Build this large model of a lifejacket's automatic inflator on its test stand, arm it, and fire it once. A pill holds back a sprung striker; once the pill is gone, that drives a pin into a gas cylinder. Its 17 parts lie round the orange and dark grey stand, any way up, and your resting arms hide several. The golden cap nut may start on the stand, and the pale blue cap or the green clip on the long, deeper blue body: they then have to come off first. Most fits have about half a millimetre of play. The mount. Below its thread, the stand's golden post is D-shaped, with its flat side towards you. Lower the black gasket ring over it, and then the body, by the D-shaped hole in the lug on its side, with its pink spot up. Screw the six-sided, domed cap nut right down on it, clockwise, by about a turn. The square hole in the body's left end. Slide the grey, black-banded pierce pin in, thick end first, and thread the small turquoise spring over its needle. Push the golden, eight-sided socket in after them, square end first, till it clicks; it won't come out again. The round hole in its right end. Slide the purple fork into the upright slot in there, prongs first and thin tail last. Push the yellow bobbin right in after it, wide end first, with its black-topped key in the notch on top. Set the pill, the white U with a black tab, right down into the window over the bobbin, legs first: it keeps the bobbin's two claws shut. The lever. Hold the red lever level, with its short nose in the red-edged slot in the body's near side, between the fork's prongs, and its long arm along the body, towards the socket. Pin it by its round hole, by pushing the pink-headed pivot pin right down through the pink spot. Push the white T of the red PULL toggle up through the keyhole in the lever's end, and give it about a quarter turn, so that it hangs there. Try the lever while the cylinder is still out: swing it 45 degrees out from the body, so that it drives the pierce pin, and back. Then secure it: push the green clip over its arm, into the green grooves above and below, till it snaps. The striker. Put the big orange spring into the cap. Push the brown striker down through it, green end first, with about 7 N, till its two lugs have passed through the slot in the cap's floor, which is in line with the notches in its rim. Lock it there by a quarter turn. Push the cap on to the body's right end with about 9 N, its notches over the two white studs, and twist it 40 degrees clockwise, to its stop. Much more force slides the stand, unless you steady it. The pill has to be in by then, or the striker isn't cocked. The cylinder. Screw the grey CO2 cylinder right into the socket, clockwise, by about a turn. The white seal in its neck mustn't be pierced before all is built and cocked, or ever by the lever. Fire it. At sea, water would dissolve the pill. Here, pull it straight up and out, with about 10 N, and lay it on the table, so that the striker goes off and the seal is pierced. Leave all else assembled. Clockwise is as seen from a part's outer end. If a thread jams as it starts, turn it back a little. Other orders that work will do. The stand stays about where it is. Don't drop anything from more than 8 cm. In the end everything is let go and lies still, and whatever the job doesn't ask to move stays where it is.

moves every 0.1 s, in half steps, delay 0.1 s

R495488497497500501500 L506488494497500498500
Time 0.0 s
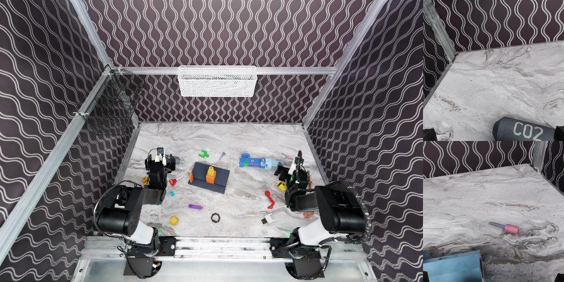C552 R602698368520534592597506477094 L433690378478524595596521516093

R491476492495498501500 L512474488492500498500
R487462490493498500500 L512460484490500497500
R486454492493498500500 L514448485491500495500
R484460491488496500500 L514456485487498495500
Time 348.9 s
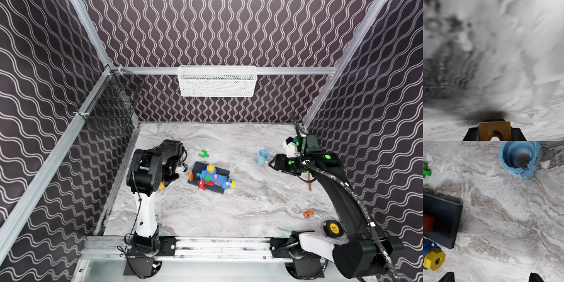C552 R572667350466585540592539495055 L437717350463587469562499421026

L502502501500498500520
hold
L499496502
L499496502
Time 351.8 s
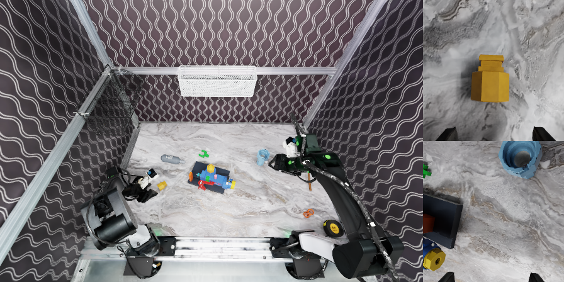C552 R572667350466585540592539495055 L426711340544582536566498425060

L510486518519508495500
L510488515516508496500
L508488514514506496500
L509490512514506496500
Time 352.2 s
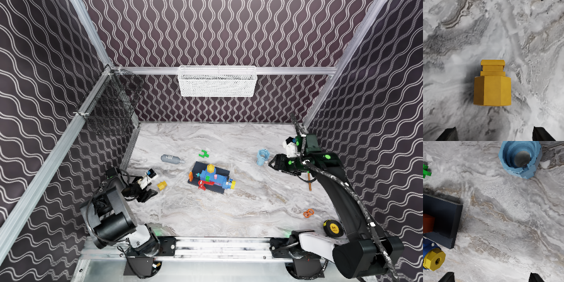C552 R572667350466585540592539495055 L427710341547579539564500423060

L506492510511504497500
L505494508508502498500
L502496504
hold
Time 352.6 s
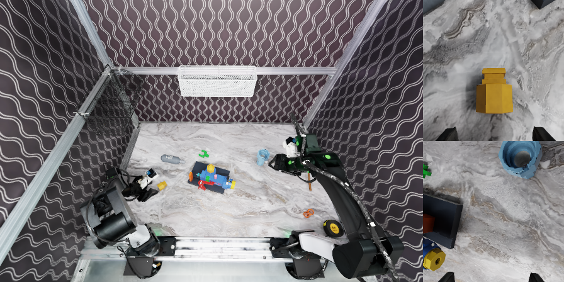C552 R572667350466585540592539495055 L428709342549577542563502422060

hold
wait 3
L509512508497502501500
L517526515
L520532517497504501500
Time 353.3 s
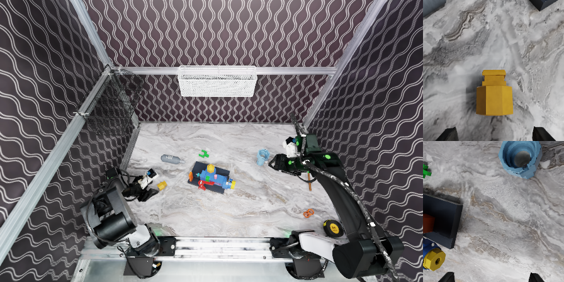C552 R572667350466585540592539495055 L428710343549577542562503422060

L519538516
L511534516
L508530514
L506526513
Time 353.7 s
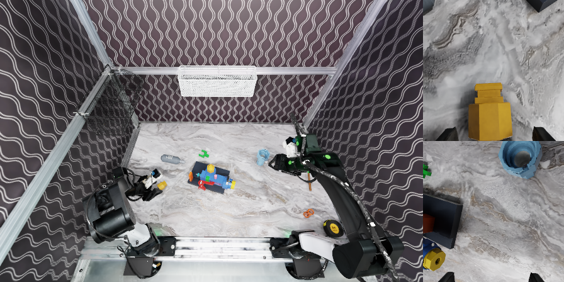C552 R572667350466585540592539495055 L432714345550576541560503420060

L504520509
L504520509
L505524508495498501500
L508528507493498500500
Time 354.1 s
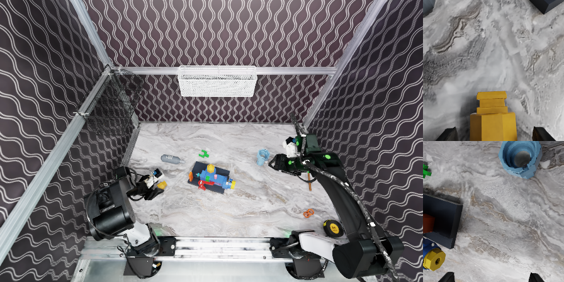C552 R572667350466585540592539495055 L433715346550576541560504420060

L506526506493498500500
L502520504495496501500
L499514502495496501500
L497514501495498501500
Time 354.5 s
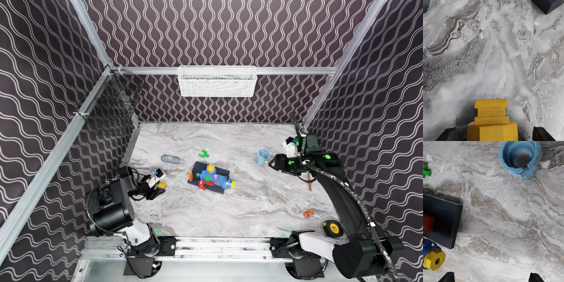C552 R572667350466585540592539495055 L434717347551576541560503420060

L497512501495498501500
L497512501495498501500
L497508501
L497506501
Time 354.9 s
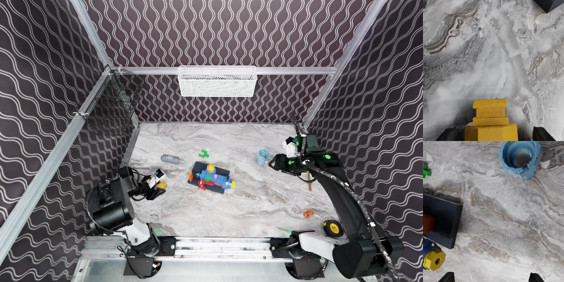C552 R572667350466585540592539495055 L434718347551576540561501421060

L497504501
L497502501
hold
hold
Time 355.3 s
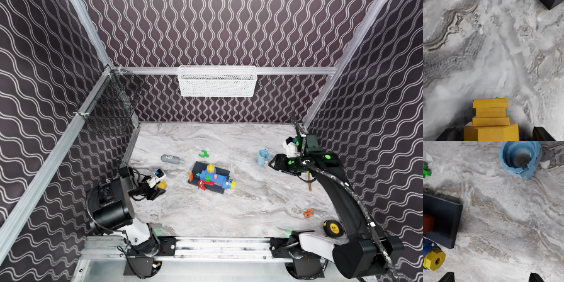C552 R572667350466585540592539495055 L434719347550577540561501421060

hold
hold
L499498502500500500460
L499500502500500500460
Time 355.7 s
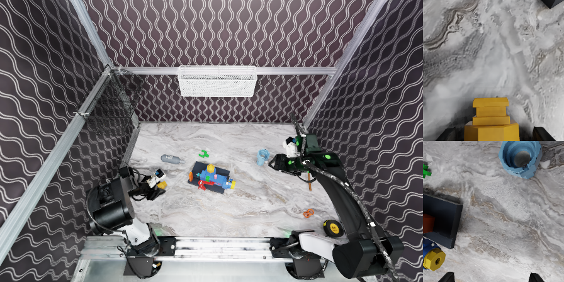C552 R572667350466585540592539495055 L434719347550577540561501421041

L499500502500500500460
L499498502500500500465
L499498502500500500465
L500498500500500500465
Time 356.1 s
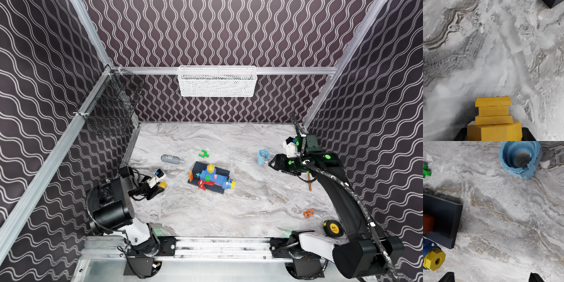C552 R572667350466585540592539495055 L434719347550577540561501421036

L500500500
hold
L504470500
L509440501
L525420508502518501490
L542416508503534499490
L558430504498546499490
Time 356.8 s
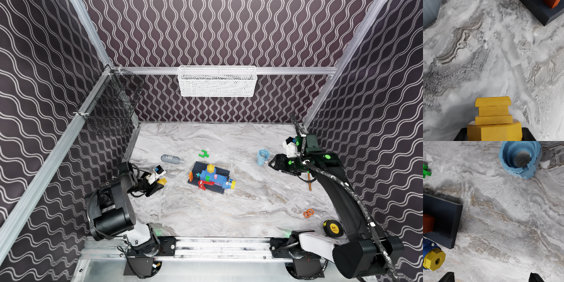C552 R572667350466585540592539495055 L436709351551577538556504417036

L569444494495550497490
L576454489491552495490
L573460490491554495490
L570462492494554494490
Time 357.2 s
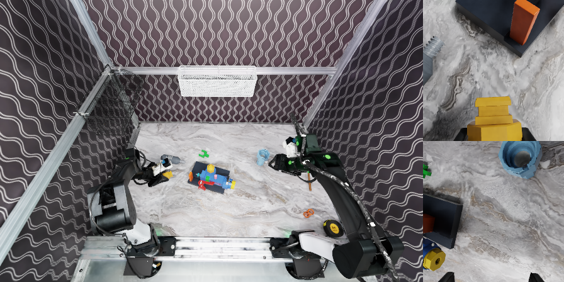C552 R572667350466585540592539495055 L446700354558578523532504405036

L569462494494554494490
L570466492494554494490
L570470492494554494490
L566476490494554494490
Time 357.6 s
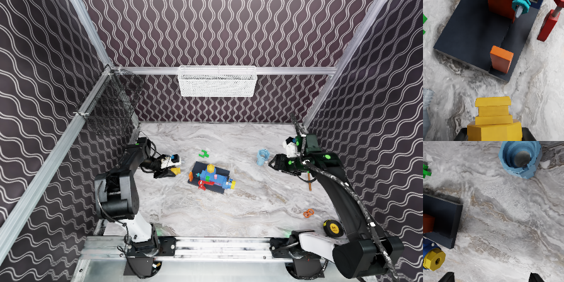C552 R572667350466585540592539495055 L457695357562578506504504400036

L563480488494552494490
L542486483494538494490
L537492480493534496490
L533494480493532496490
